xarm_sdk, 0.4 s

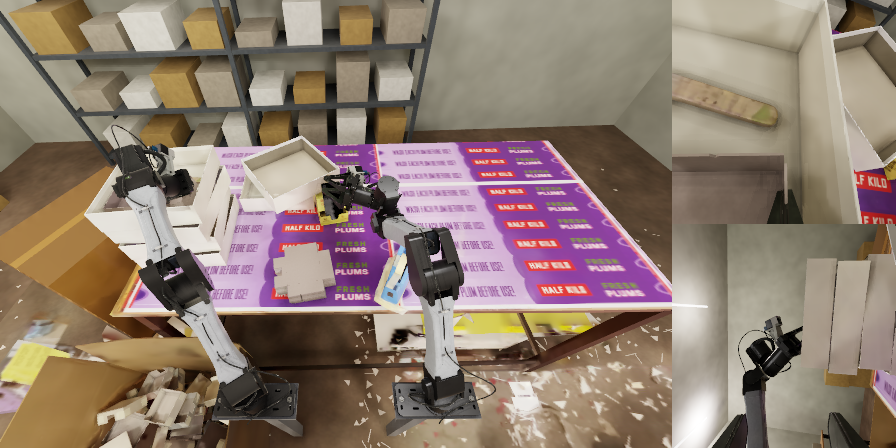R 510 45 296, 28 95 16, 5 16 -99, 49. L 523 459 299, 78 -9 -61, 11 -95 29, 1. Camera -125 6 860, 65 2 -76, 0 -100 -2
right.set_servo_cartesian([509.6, 44.9, 296.4, -80.5, -0.3, -16.4])
right.set_gripper_position(453)
left.set_servo_cartesian([522.7, 458.7, 298.8, 155.1, -47.4, 25.6])
left.set_gripper_position(9)

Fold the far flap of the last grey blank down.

right.set_servo_cartesian([509.6, 44.9, 296.2, -80.5, -0.3, -16.4])
right.set_gripper_position(464)
left.set_servo_cartesian([522.8, 458.8, 298.9, 154.9, -47.5, 25.7])
left.set_gripper_position(151)
